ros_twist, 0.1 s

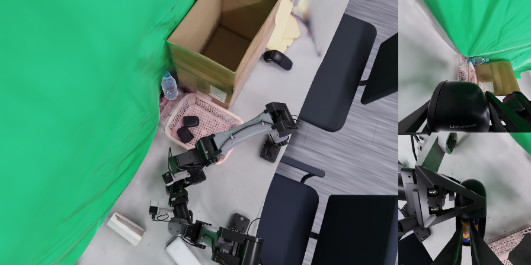R 263 107 138, 10 42 -90, 77 -61 -20, 13. L 305 148 106, 69 -70 -21, -2 -30 95, 76. Camera 171 189 1200, 12 -25 -96, -90 -44 0

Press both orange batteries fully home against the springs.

right_twist: {linear: {x: 0.000, y: 0.000, z: 0.000}, angular: {x: 0.00, y: 0.00, z: 0.00}}
right_gripper: {position: 0.005}
left_twist: {linear: {x: -0.005, y: -0.013, z: 0.020}, angular: {x: -0.03, y: -0.06, z: -0.06}}
left_gripper: {position: 0.035}
